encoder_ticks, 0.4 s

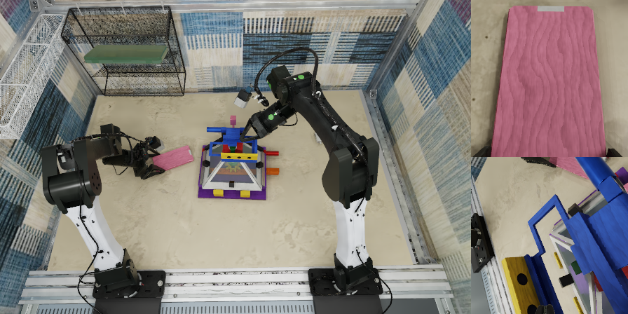R joints 21 123 121 -78 -49 -22, 371 -28 211, -19 74 -65, 65 -40 -65, 0. L joints 13 120 70 -30 44 77, 404 277 14, 26 -66 -71, -93 -38 1, 70. Camera -102 -11 898, 51 1 -86, -1 -100 -2
2285,3452,3420,1159,1491,1802,0,2194,3414,2846,1702,2554,2925,70

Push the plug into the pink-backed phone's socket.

2285,3452,3420,1159,1491,1802,0,2197,3418,2853,1696,2554,2929,28
